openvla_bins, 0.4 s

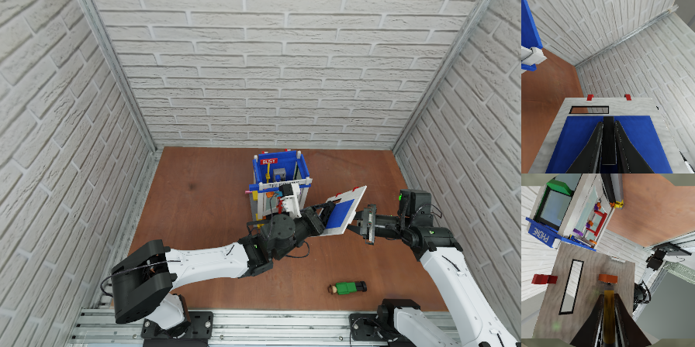R 220 131 708, -91 -5 41, -14 97 -19, 12. L 177 91 689, 78 -49 39, 29 -27 -92, 14. Camera 897, 1 -62 -78

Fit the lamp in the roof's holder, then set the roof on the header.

127 128 129 121 136 125 0 127 127 129 128 127 127 1
